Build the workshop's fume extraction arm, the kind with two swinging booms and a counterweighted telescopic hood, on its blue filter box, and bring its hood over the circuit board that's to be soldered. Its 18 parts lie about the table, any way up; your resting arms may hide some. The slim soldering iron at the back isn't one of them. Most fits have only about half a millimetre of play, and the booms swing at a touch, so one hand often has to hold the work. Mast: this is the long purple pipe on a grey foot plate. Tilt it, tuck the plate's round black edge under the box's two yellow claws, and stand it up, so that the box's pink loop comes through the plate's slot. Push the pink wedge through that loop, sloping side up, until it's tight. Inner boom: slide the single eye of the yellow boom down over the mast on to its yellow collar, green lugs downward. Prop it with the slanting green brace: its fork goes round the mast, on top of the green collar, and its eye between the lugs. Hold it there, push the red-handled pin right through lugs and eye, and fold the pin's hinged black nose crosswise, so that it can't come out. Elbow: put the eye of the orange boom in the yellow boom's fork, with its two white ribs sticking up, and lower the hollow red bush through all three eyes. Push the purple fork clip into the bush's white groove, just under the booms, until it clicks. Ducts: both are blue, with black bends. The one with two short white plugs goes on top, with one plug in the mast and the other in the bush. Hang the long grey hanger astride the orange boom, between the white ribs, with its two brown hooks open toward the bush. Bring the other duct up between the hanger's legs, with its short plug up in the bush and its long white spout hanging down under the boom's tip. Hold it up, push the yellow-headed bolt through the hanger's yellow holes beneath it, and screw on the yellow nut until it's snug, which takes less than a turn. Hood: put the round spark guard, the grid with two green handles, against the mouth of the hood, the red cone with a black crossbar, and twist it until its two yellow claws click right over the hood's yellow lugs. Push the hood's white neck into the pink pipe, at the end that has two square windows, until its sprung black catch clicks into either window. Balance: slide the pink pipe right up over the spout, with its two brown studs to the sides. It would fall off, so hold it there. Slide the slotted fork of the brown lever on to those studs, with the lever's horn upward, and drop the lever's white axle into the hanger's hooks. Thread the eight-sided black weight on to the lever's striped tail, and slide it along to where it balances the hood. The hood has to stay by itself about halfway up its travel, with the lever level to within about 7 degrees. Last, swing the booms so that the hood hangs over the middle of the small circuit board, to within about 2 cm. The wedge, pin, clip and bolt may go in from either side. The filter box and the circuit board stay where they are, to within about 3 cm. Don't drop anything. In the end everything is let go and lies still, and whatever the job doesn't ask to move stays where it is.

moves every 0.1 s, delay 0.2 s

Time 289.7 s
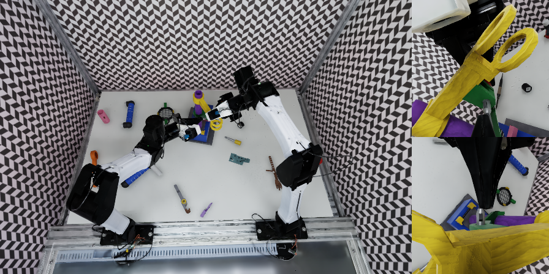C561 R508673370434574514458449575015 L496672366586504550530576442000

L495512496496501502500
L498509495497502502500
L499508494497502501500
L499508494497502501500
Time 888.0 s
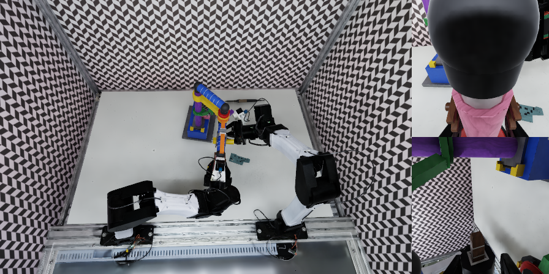C561 R515691358407536509536593499039 L514699332511522597599499489045

hold
hold
hold
hold
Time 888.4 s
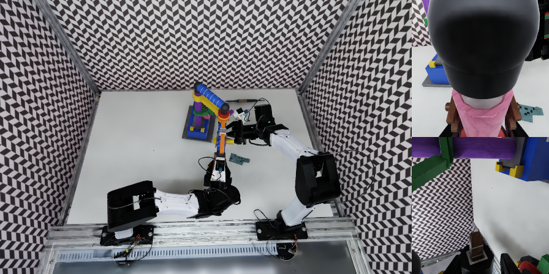C561 R515691358407536509536593499039 L514699332511522597599499489045

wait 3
R503497500500500500507 L500500497500500501507
R506496499500500500507 L500499494500500501507
R511493499500500500505 L499498489
R515490498 L498496483
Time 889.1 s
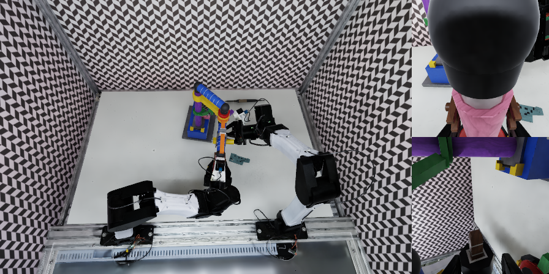C561 R516691358407536508536593499043 L514699332511522597599499489050

R520485497 L495493478
R523483496 L493489477
R516484495503499500500 L492487484501497499500
R514485493503498500500 L492487486501497498500
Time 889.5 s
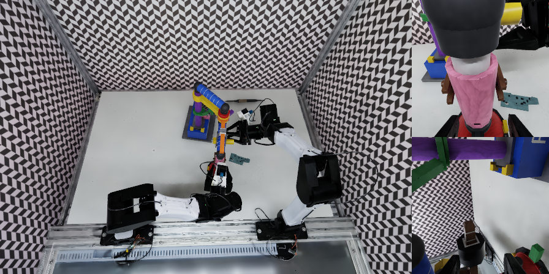C561 R521691358407536509536593496046 L515701327513524596599501486052

R512485491503498500500 L493487488502497498500
R513483493503498501500 L493487487502497499500
R512483495503499501500 L494487488502497499500
R507485494503498501500 L494487492502497499500
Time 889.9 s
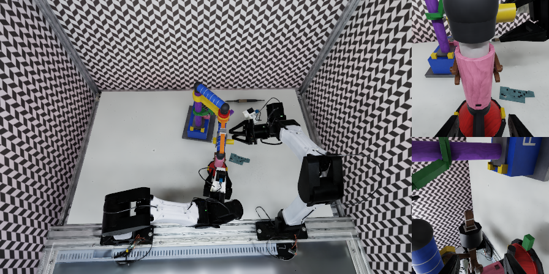C561 R527689358407537509536593496046 L514700322513524596599501486052

R505486494503498501500 L494487494502497498500
R506487495503498500500 L494487494502497499500
R507487496 L495486494502498498500
R508487496 L495486493502498498500
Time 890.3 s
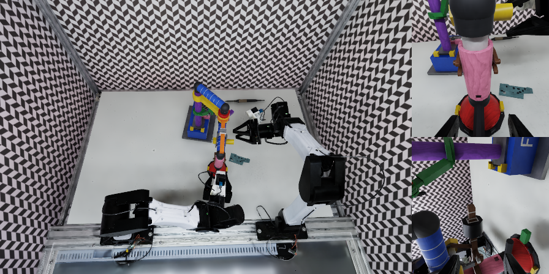C561 R530688357407536509536593496046 L514700319513524596599501487052

R505489496 L495487495502498499500
R503491496 L495488497502498499500
R500493497 L496488498503498499500
R499494498 L496488499503498499500
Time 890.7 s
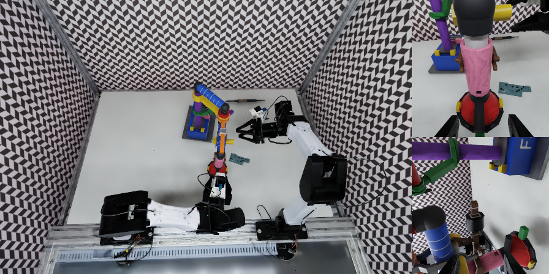C561 R533686357407537509537593498046 L513699317513525596599500487052

R499493499 L497488499503498499500
R499493499 L497488499502498499500
R499494499 L498489500
R499496499 L498492500
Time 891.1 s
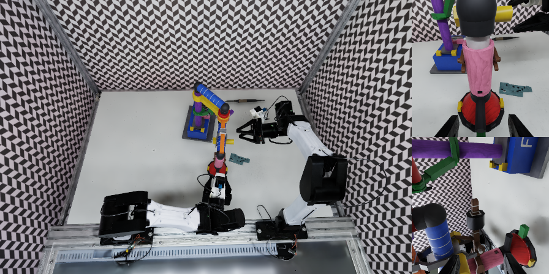C561 R533685357407537508537593498046 L513698317512524596599501488052

R499497499 L498497500
R500497499
R500497500
R500497500
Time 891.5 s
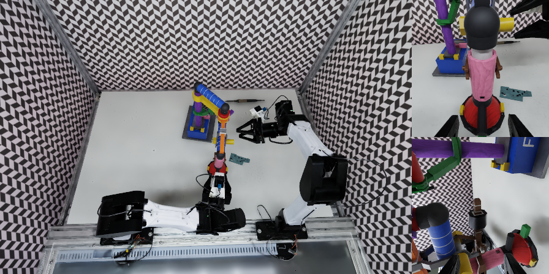C561 R533685356407536508536593498046 L512696317511522597599500489052

R500498500
hold
hold
hold
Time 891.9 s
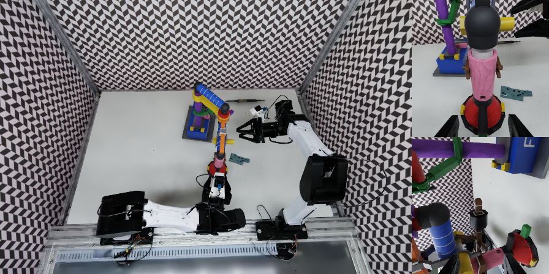C561 R533684357407536508536593499046 L512696317511522597599500489052

hold
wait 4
R506499498501501495514 L500494496497503496483
R513498496502502490514 L500487492494506493483
R522497494504504483508 L499477486490509488490
